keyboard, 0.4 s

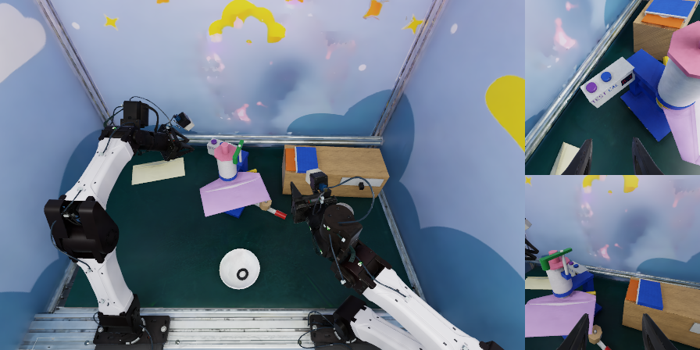R 116 534 408, -26 6 96, 97 -2 26, 49. L -235 604 621, 62 60 51, 51 20 -84, 37. Camera 880, 2 77 63, 100 -2 0

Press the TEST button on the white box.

L> a11 r9 s18 z13
